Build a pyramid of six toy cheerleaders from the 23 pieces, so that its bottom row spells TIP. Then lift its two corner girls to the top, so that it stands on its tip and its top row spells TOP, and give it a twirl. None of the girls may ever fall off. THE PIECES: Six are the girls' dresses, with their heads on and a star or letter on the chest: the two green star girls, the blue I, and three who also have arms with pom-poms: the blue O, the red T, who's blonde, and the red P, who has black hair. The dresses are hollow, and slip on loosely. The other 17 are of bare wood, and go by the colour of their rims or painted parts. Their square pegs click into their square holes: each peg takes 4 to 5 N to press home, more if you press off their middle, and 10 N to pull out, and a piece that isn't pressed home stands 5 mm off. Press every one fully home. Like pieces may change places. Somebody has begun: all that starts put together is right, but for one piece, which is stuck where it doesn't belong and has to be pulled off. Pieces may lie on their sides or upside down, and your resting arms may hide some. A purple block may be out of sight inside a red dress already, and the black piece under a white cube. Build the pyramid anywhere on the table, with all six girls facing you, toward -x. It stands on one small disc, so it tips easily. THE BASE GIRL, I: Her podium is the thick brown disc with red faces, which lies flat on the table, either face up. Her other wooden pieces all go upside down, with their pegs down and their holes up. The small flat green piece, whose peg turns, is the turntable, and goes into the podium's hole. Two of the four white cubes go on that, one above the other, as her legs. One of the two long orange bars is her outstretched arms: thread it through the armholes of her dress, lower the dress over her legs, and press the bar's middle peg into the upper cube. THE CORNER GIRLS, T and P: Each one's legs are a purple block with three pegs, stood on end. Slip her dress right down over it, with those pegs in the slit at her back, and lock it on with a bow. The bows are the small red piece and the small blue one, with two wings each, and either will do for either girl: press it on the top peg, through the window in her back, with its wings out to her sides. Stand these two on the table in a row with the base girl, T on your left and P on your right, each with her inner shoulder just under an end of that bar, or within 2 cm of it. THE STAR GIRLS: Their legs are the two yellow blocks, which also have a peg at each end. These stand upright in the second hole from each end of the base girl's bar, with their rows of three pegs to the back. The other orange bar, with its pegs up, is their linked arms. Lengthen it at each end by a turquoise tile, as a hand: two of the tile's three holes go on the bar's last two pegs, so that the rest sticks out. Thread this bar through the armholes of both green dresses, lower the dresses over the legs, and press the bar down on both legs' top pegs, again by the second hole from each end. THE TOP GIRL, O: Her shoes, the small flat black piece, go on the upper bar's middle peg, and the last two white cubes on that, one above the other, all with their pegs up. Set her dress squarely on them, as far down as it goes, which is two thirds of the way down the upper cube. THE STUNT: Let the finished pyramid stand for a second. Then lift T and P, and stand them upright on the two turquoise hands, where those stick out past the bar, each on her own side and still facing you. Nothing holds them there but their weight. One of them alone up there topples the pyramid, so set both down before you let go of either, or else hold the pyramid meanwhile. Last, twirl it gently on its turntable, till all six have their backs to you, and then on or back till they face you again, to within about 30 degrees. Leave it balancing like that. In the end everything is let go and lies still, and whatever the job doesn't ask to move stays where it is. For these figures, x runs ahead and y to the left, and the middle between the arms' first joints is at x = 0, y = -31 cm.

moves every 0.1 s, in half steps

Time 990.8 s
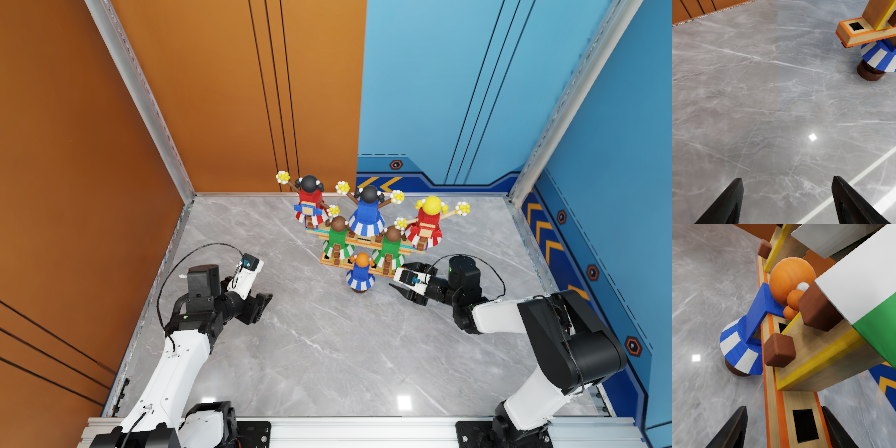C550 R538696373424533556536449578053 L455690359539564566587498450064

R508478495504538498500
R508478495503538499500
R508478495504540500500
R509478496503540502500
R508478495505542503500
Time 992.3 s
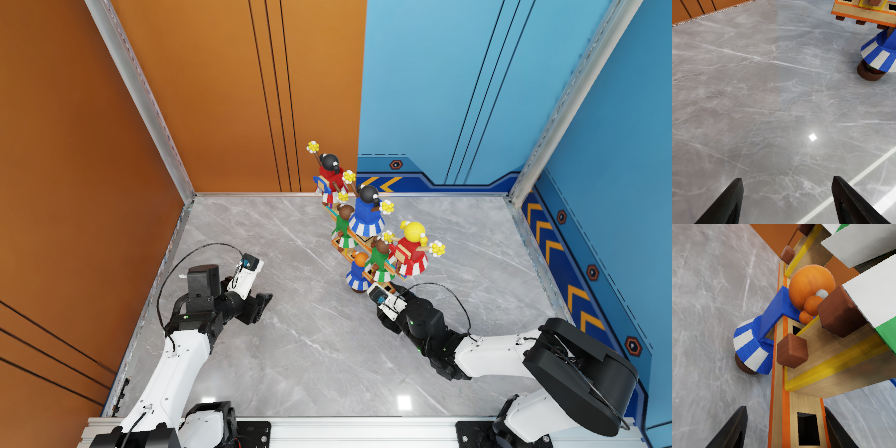C550 R530696362463536586566445551053 L455690359539564566587498450064

R502472501514542511500
R498470503513540513500
R498466503515540514500
R496466502515540514500
R496468502516538512500
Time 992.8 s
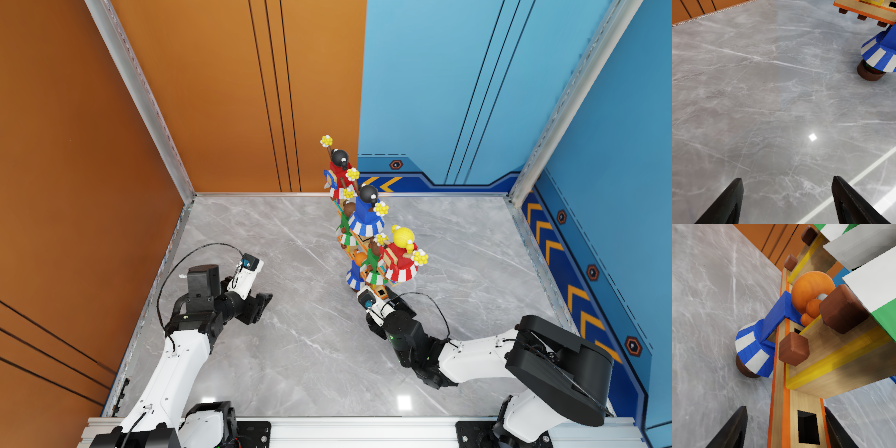C550 R526695360477532592574444538053 L455690359539564566587498450064

R496472502517536511500
R496474502515536510500
R494474501517534511500
R494472501516532512500
R496474500515530510500
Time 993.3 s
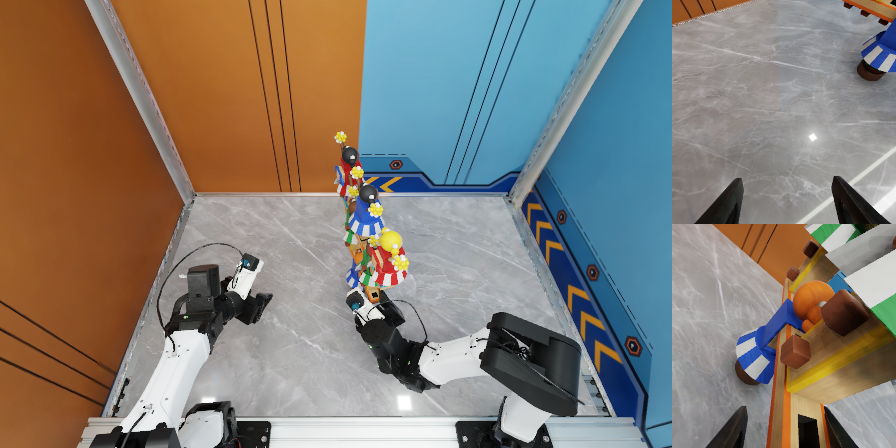C550 R522695359489526596578442524053 L455690359539564566587498450064

R496474500515530510500
R496474500515528510500
R498478499513526509500
R501482498512524508500
R501484498511524505500
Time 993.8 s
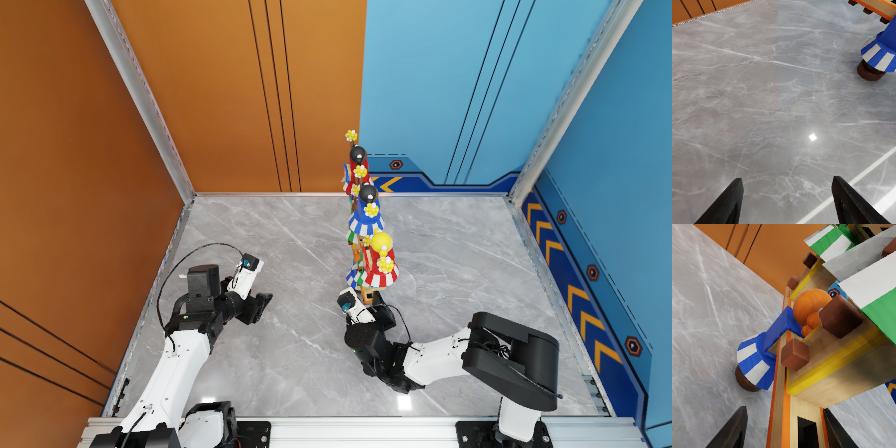C550 R520695359499522598580442514053 L455690359539564566587498450064

R502488497508524505500
R502490497505522503500
R502486497504520505500
R501484498504518505500
R501482498506516506500
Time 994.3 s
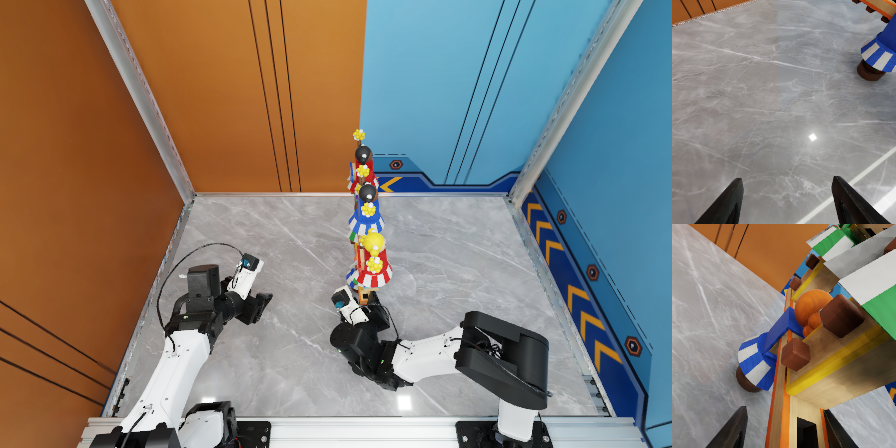C550 R518695359506522597581442509053 L455690359539564566587498450064

R498478499507512507500
R501478498509510508500
R503478499509510508500
R504478500509510508500
R504478500509510508500
